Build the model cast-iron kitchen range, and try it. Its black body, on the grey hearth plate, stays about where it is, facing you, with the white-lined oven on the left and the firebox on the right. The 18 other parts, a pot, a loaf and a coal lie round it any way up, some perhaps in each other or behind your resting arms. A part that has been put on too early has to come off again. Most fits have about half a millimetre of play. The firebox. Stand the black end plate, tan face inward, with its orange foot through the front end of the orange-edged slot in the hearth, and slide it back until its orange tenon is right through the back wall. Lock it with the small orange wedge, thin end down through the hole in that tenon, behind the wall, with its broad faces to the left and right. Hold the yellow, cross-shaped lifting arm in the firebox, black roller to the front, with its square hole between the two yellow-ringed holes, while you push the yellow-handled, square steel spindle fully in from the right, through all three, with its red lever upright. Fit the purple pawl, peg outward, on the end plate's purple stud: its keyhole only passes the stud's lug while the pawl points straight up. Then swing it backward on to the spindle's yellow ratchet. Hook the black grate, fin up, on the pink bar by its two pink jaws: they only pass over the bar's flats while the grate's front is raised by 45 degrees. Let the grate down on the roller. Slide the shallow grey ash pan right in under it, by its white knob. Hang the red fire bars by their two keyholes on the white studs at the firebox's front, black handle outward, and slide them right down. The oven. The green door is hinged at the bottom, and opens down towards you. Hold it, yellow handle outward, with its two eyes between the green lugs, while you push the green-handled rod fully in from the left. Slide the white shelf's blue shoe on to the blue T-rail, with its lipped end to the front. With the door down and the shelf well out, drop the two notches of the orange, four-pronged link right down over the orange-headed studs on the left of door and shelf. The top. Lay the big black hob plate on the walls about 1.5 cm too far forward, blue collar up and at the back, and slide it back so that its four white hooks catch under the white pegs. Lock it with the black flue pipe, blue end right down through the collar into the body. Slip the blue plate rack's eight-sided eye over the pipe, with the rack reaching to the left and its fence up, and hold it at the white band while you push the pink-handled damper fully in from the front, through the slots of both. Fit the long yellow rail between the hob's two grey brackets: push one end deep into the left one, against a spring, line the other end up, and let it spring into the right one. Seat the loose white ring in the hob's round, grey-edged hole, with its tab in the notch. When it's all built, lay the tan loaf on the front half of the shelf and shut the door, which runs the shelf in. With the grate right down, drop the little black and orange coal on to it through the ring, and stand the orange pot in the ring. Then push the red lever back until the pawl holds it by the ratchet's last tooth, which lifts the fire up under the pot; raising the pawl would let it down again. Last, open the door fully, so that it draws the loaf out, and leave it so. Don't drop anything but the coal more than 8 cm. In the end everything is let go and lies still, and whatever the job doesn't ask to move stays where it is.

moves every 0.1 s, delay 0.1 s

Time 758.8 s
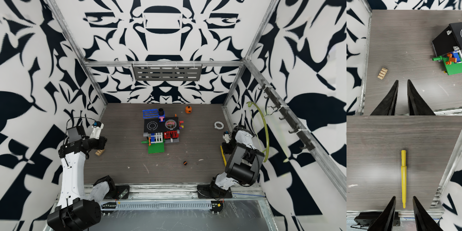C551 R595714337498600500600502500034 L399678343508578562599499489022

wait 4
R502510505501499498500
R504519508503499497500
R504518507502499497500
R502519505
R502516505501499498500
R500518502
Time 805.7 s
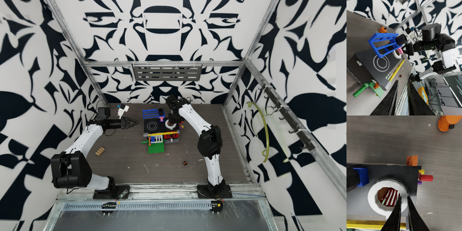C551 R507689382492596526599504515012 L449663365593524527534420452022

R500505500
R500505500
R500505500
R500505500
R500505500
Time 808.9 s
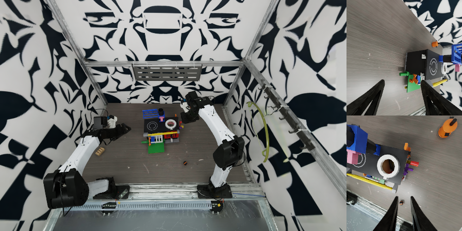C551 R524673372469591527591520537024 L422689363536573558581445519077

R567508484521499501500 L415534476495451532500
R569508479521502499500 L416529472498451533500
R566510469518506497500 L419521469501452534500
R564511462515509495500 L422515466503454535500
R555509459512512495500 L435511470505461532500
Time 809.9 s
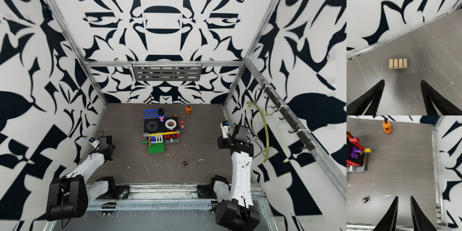C551 R577679344495578562600501508024 L382714340445573540556497583077

R497504501500498502500 L489498495501494505500
R496505502500498503500 L490497496501494505500
R496505502500498503500 L490498495501494504500
R496505502500498503500 L491499495500495504500
R497503502 L493500495500496503500
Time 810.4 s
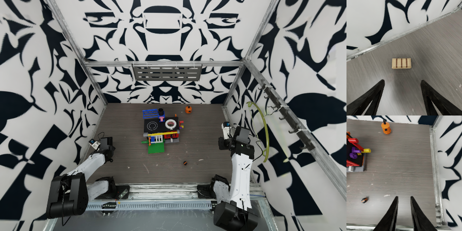C551 R577679343495578562600501507024 L381715340442572539554498584077

R499501502 L496501496499497502500
R500500502 L498502496
L499501498
hold
hold
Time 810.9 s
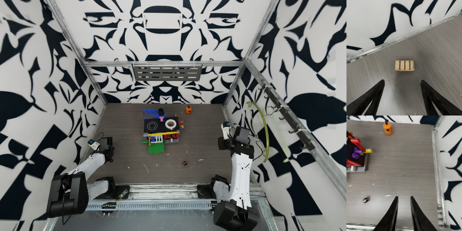C551 R576680344492578563600503509024 L379715339439570537551499586077

hold
hold
L495506508501502500500
L490511516502504501500
L491510517502504500500
L492509519503505500500
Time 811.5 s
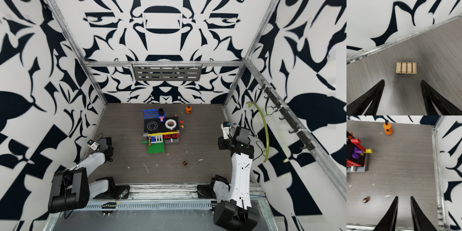C551 R576680344492578563600503509024 L377718339438570534549501587077

L492506519504504500500
L491509517504503500500
L496506514503504499500
L497504513503504499500
L498503512503504499500
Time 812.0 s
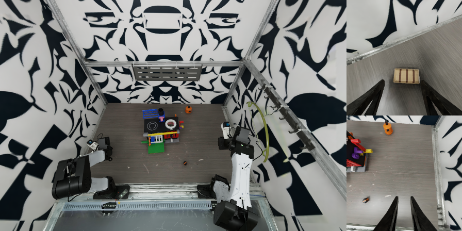C551 R576680344492578563600503509024 L373722342437570534548501588077

L497506510502503499500
L497506510502503499500
L497506509502503499500
L497505509502503499500
L498504509502504499500
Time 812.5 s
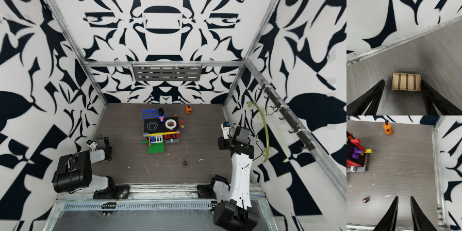C551 R576680344492578563600503509024 L370724343437570533547501588077

L500503508502504499500
L502501508502504499500
L503501507501504499500
L503501506501504499500
L504501506500504499500
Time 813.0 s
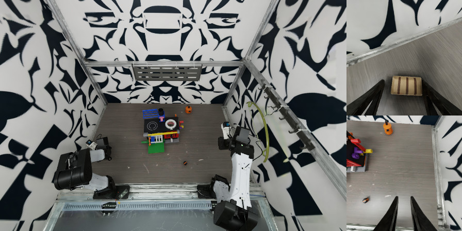C551 R576680344492578563600503509024 L369725343436569534547500588077

L504501506501504499500
L503501505501504499500
L503500504
L502500502
hold
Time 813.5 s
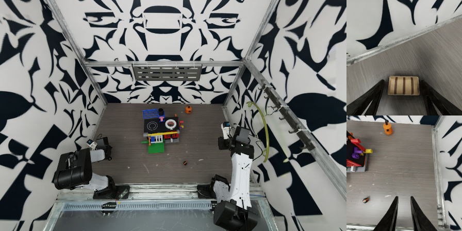C551 R576680344492578563600503509024 L370725345438570537550499587077

hold
hold
L500500500500499500460
L500499500500499500460
L500499500500499500460
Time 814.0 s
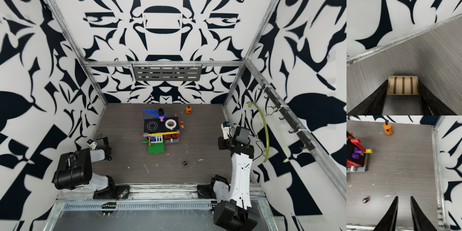C551 R576680344492578563600503509024 L370725345439570537551499586058

L499499500500499500460
L499499499500499500460
L499499500500499500460
hold
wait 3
L503498490494500499490
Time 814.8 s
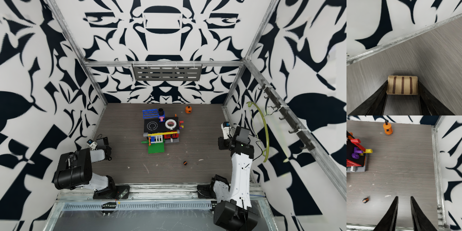C551 R576680344493578563600503509024 L370725345439570537550499586056

L506497480488500497490
L510491475486500495490
L513486476486500495490
L522482476485504494490
L532481473483507493490
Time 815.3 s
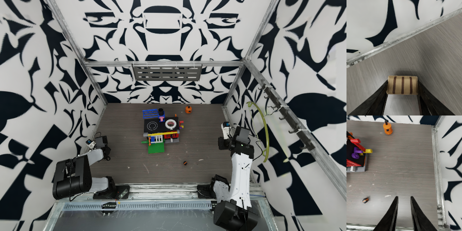C551 R576680344493578563600503509024 L372721340442576529551506586056

L543478470481513492490
L550475468479517492490
L556472470480523494490
L560471471480527495490
L564471478484532497490
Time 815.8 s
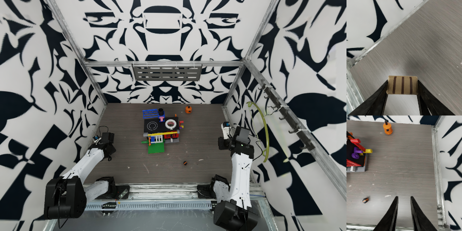C551 R576680344493578563600503509024 L391709335453583529570515570056

L566470485488535499490
L572472496494536499490
L577474506499536499490
L580481512502532498490
L581487517504528498490
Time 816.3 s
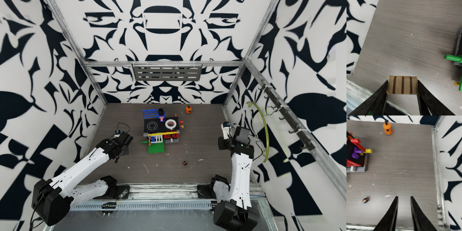C551 R576680344493578563600503509024 L422696336473586544595518524056

L574493518506520497490
L570494522509515495490
L560495523511509494490
L554495524512506493490
L547495524512502493490
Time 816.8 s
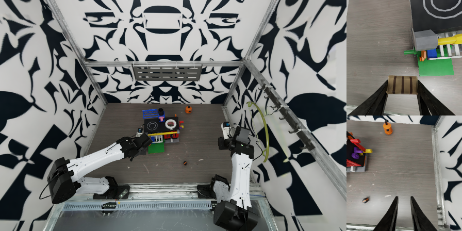C551 R576680344493578563600503509024 L450695341489584553599515497056

L543496524512501493490
L536497524511499493490
L531497522510498494490
L526497520510497494490
L523496519509497494490
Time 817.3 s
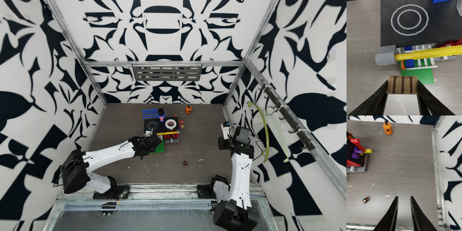C551 R576680344493578563600503509024 L463696348494579561599510496056

L519497517508497495490
L517497517508497495490
L514497516507497496490
L513497516507497496490
L512496516507497496490
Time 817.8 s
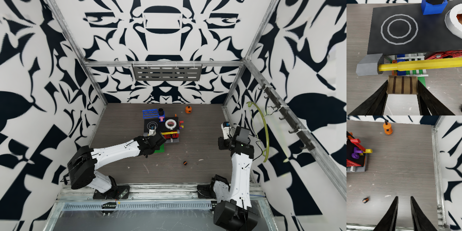C551 R576680344493578563600503509024 L469697352496576565600506500056

L511496516507496495490
L510496516507496495490
L510496516507496495490
L510497516507496495490
L509497517507496496490
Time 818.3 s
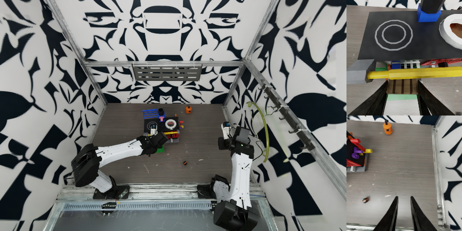C551 R576680344493578563600503509024 L472698356497573568600502503056

L506500515506496497490
L503502513504496498490
L501500510503497499490
L500499509503497499490
L500497508503498499490
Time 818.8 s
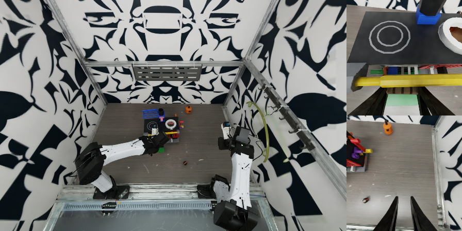C551 R576680344493578563600503509024 L473699358496571570600500505056

L500497508503498499490
L500497508503498499490
L500497507503498499490
L501498506
L501498504
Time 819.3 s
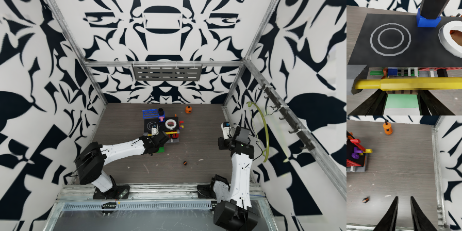C551 R576680344493578563600503509024 L473699359496570571600500506056

L501499503
hold
hold
hold
hold
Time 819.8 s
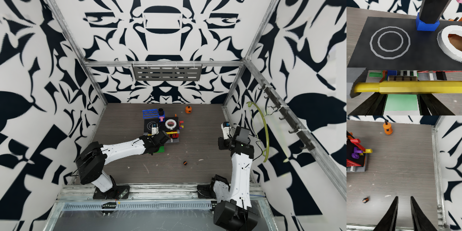C551 R576680344493578563600503509024 L474698360496569572600499507056

L500505499496501500490
L501510498493502499490
L501510498492502499490
L502510499493502499490
L502508501494501498490
L502507501495501499490
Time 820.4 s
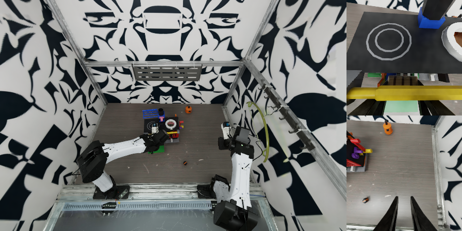C551 R576680344493578563600503509024 L474700361496572569600498507056

L501508500496501499490
L500508500497501499490
L499509500
L499509500
L499508500
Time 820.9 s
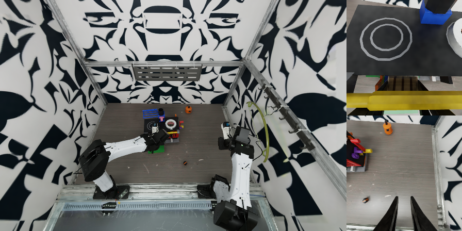C551 R576680344493578563600503509024 L474702362496574567600498508056

L499508500
L499507500
L499507499
L498507499
L498506499
L498504499
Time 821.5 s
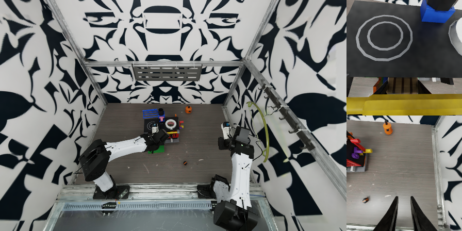C551 R576680344493578563600503509024 L474703362497574567600497508056

L500502498
L500501498
L500501498
L500501498
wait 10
L500501499499500501514
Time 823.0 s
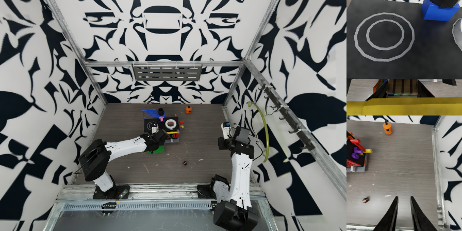C551 R576680344493578563600503509024 L473704362497574567600497507056

L500501499499500501514
L500501499499500501513
hold
L498500500
hold
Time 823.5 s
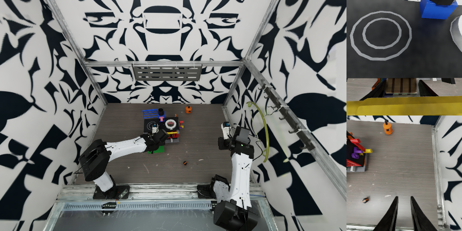C551 R576680344493578563600503509024 L474704362498575566600497506068

hold
hold
hold
hold
hold
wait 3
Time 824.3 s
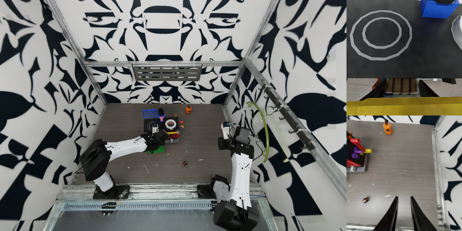C551 R576680344493578563600503509024 L474704362498575566600498506068

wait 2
L501492494
L502484486
L502477481
L503471478
L505471485502501497500
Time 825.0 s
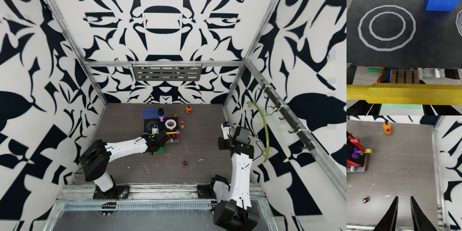C551 R576680344493578563600503509024 L473703358494576564600502508068

L504476492502501496500
L503485497502501497500
L503489498502501497500
L504489499502501497500
L505489500502502496500
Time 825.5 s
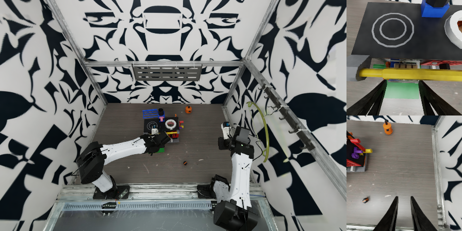C551 R576680344493578563600503509024 L473699355493576564600502509068

L505490500502502497500
L505491500502502497500
L505495500
L504498501
L503500501
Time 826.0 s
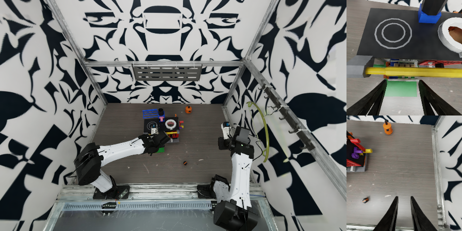C551 R576680344493578563600503509024 L473697355495575566600499508068

L503500501
L502500501
hold
hold
hold
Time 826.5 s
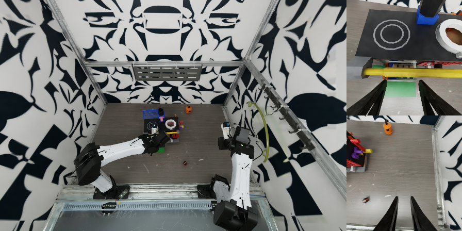C551 R576680344493578563600503509024 L474696355496575566600499507069

hold
L499498497500504507460
L497495495502509514460
L498496491503514520460
L496499489504516524470
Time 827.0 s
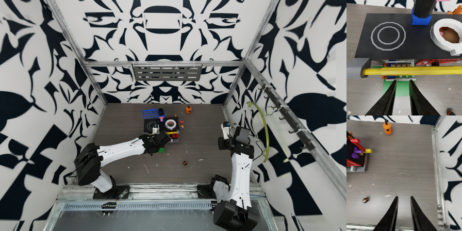C551 R576680344493578563600503509024 L475695354497574567600503502025

L495501487505518528479
L494504486506520532500
L493511482506522536500
L492517479505523538500
L492521480505523538500
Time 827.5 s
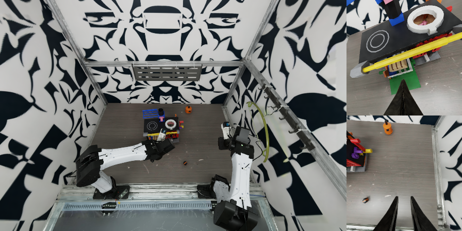C551 R576680344493578563600503509024 L479694348496568573592531476000

L492522482505521537500
L492523485506520536500
L493522487507519535500
L493523487508519534500
L494523486508519534500
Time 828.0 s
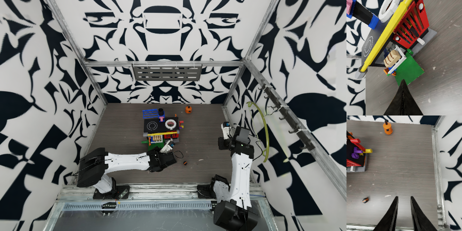C551 R576680344493578563600503509024 L480700340493561579563564456000

L492525486508518532500
L492526486508517531500
L490525489507514527500
L490523491507513525500
L490520493506510521500
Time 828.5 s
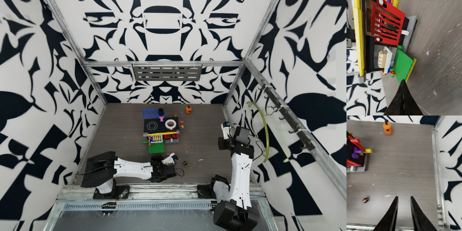C551 R576680344493578563600503509024 L480708333494553584526582450000

L490519494506509519500
L490519496505507516500
L489519498504505514500
L486517501503502511500
L484515502503500510500
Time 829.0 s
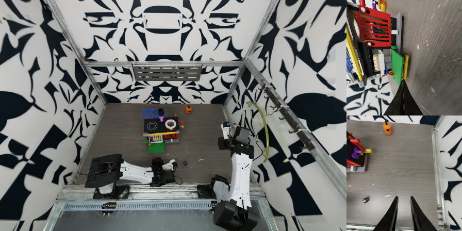C551 R576680344493578563600503509024 L480713331496550587507587451000

L485512502503500508500
L486510502502499507500
L487508501502499506500
L488507501502499506500
L488507501502499506500
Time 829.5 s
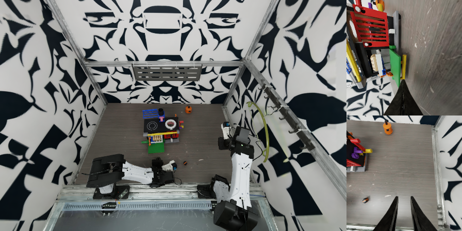C551 R576680344493578563600503509024 L479715331495549587504587451000

L487507502502499506500
L489507501502499505500
L493504500501499503500
L497501500
hold
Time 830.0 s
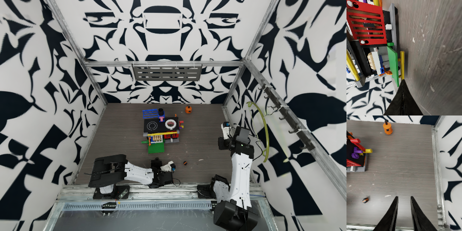C551 R576680344493578563600503509024 L476717331493547588500588452000

hold
hold
L502503508500501499500
L503507516
L502510522
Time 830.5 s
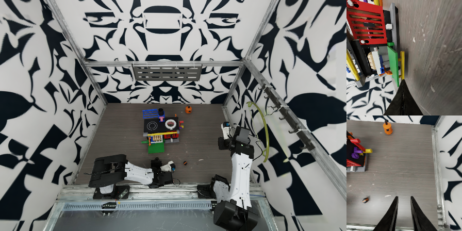C551 R576680344493578563600503509024 L476717332493547588500588453000

L502511525
L502509522
L502507520499503501500
L501497512498503502500
L500490505496503504500
